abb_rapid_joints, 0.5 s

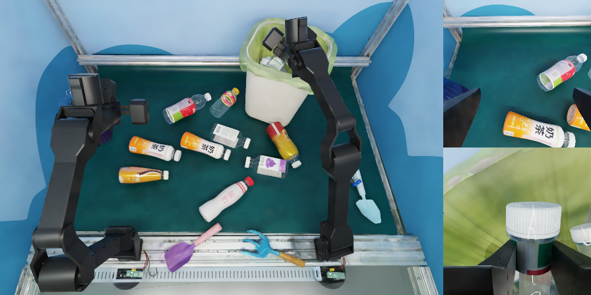R joints 15 129 132 -41 17 44, 602 -193 250, 81 -8 -58, -39 -81 -43, 21. L joints 1 69 75 -45 0 1, 349 308 281, 76 0 -65, 0 -100 0, 86. Camera -81 40 863, 46 -2 -89, 0 -100 2
T_ROB_R: MoveAbsJ [15.1,128.7,132.5,-41.1,16.9,44.4], vmax, fine, tool0;
T_ROB_R: g_MoveTo 21.0;
T_ROB_L: MoveAbsJ [0.5,69.5,74.6,-45.4,0.5,0.8], vmax, fine, tool0;
T_ROB_L: g_MoveTo 86.0;

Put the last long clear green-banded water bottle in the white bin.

T_ROB_R: MoveAbsJ [15.0,129.0,133.3,-41.9,16.9,44.3], vmax, fine, tool0;
T_ROB_R: g_MoveTo 67.4;
